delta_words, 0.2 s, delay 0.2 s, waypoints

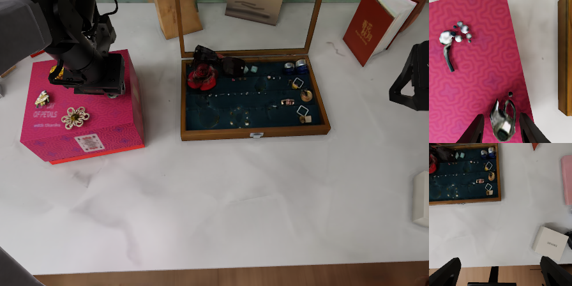R 271 254 217, 0 90 44, 100 0 0, 92. L -219 432 377, 1 95 32, 100 0 -2, 42. Camera 559, 0 87 49, 100 0 0

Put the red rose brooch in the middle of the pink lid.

R right 0 L right 9 up 48 away 17 tipaway 5 ccw 1 open 1
